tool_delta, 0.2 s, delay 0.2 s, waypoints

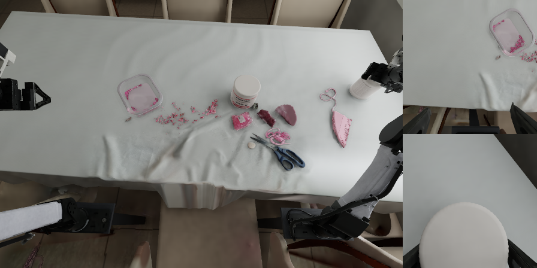R 714 615 532, 31 79 52, 86 0 -51, 91. L -443 414 288, 3 89 46, 100 -3 0, 92. Camera 712, 0 91 42, 100 0 0

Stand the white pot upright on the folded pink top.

R502499512500499500501 L500500500500500500500
